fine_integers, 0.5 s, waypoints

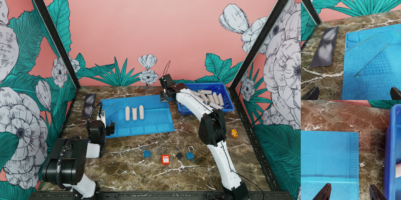R 548 -51 101, 55 3 -84, 10 -99 3, 51. L 384 329 80, 89 17 -43, 9 -98 -19, 96. Camera -119 64 891, 64 -1 -77, -1 -100 1
54826,-5061,10137,30064,1575,8941,5082,38449,32907,8050,-24897,322,-15442,9602

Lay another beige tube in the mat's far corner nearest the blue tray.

61129,-19190,10691,28856,3508,9425,5174,38462,32910,8072,-24890,320,-15452,9602
